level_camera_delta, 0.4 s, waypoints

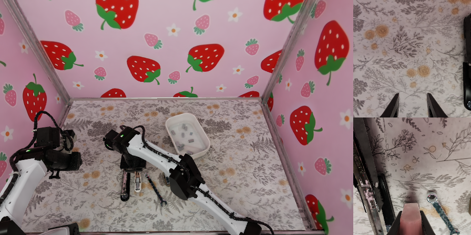R -175 833 395, 2 100 -1, 100 -2 4, 23. L -406 743 387, -1 91 41, 100 0 2, 39. Camera 885, 0 77 64, 100 0 0

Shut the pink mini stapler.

R493482508539505505493 L499500500499501500501
